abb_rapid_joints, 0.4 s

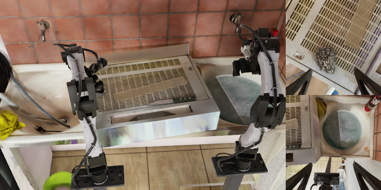R joints -13 77 98 -85 -5 -12, 271 -353 305, 46 -1 -89, 1 -100 1, 92. L joints 11 103 101 -78 24 64, 372 309 202, 23 -37 -90, -82 -57 3, 92. Camera -694 178 1149, 72 -6 -69, -10 -100 -1
T_ROB_R: MoveAbsJ [-12.5,76.7,97.8,-84.8,-5.1,-12.1], vmax, fine, tool0;
T_ROB_R: g_MoveTo 91.8;
T_ROB_L: MoveAbsJ [10.6,103.1,100.6,-78.2,24.4,63.6], vmax, fine, tool0;
T_ROB_L: g_MoveTo 91.8;

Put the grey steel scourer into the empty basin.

T_ROB_L: MoveAbsJ [11.1,107.3,99.0,-70.8,27.0,63.2], vmax, fine, tool0;
